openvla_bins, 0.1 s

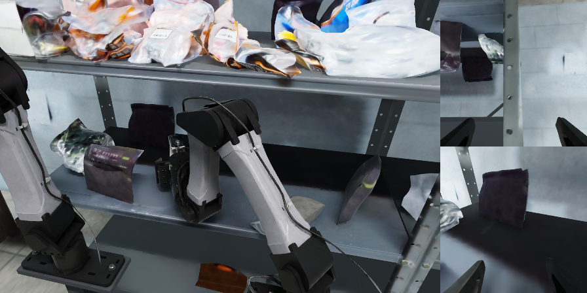R -137 38 874, -29 -44 85, 96 -12 27, 71. L -547 -32 649, 18 9 98, -97 -15 20, 92. Camera 531, 0 -86 -51

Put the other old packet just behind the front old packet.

129 121 137 130 124 129 198 128 128 128 128 128 128 255
